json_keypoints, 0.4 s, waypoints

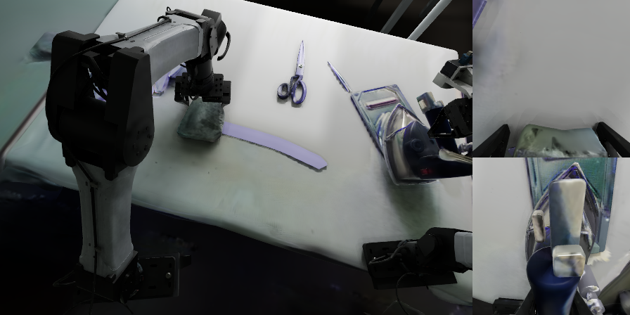R 245 -364 146, 7 3 -100, 11 -99 -2, 32. L 428 141 14, 7 1 -100, -9 -100 -1, 94. Camera 46 99 564, 36 -6 -93, -6 -100 4
{"right": {"points": [236.3, -366.6, 265.2, 242.0, -338.0, 146.0, 247.6, -389.3, 145.1]}, "left": {"points": [419.6, 140.2, 133.6, 423.1, 83.9, 13.2, 432.8, 197.9, 14.6]}}

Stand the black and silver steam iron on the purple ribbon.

{"right": {"points": [220.9, -363.1, 314.8, 239.3, -349.7, 196.6, 241.3, -369.6, 196.3]}, "left": {"points": [421.2, 137.7, 136.8, 426.1, 79.2, 17.5, 436.6, 193.3, 17.1]}}
